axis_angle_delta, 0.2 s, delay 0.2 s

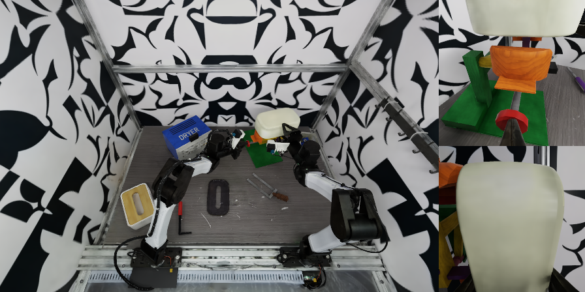R 473 -244 265, 95 30 1, -2 0 100, 69. L 478 -84 162, 47 -87 -15, -88 -47 -2, 0. Camera -115 53 894, 62 -1 -78, 0 -100 0

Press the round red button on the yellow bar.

right position: 0.0 0.0 -0.4; rotation: -0.21 0.12 0.97 0.2; gripper: 2.8
left position: 0.6 -3.2 -0.9; rotation: 0.19 0.92 -0.33 1.0; gripper: 0.0
